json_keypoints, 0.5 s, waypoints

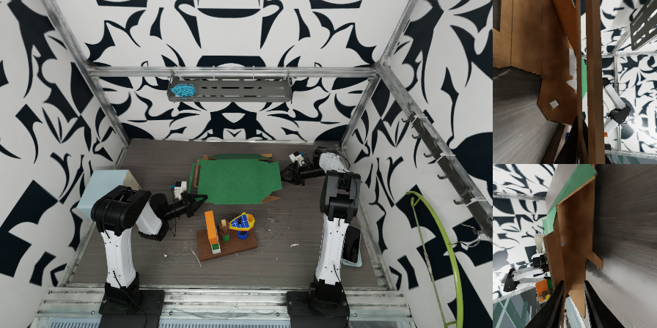R 467 -218 92, 9 88 -46, -5 -46 -89, 27. L 364 103 82, 50 -86 -11, 1 -12 99, 2. Camera -114 -63 914, 62 0 -78, 1 -100 1
{"right": {"points": [456.0, -324.5, 146.5, 468.0, -207.6, 112.5, 465.9, -229.1, 70.6]}, "left": {"points": [303.3, 205.3, 95.0, 363.9, 101.2, 93.2, 363.7, 103.9, 70.9]}}

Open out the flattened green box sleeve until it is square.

{"right": {"points": [457.4, -329.8, 185.4, 468.8, -212.8, 151.8, 468.1, -233.9, 110.4]}, "left": {"points": [303.7, 205.3, 95.3, 364.6, 101.4, 92.4, 364.4, 103.8, 72.5]}}
